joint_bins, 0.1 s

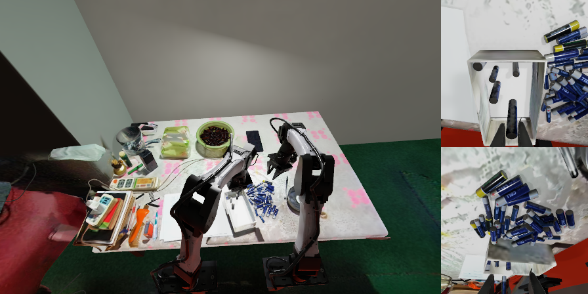R joints -4 127 110 -89 -17 55, 371 -173 131, -23 31 -92, -86 -50 5, 29. L joints -34 112 91 -68 2 -47, 305 -11 128, 1 -3 -100, 22 -97 3, 10. Camera -110 64 904, 65 -1 -76, -5 -100 -3

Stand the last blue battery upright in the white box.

128 129 129 127 128 128 82 128 128 128 128 128 128 8
